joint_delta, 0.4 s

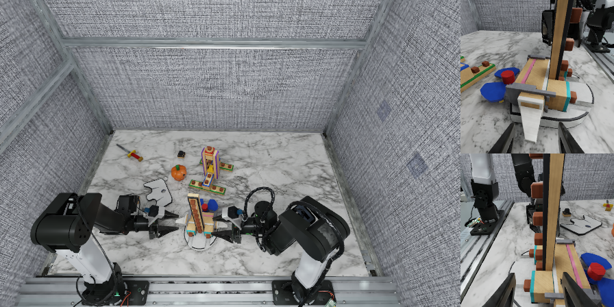R joints 35 99 14 72 -52 -9, 186 -14 96, 4 99 -13, 100 -5 -2, 49. L joints 0 99 20 19 77 60, 220 139 47, 11 -97 -20, -99 -11 0, 44. Camera -128 -60 869, 64 -1 -77, 0 -100 1

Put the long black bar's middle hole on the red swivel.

R514499498537543522500 L500500500500500500501
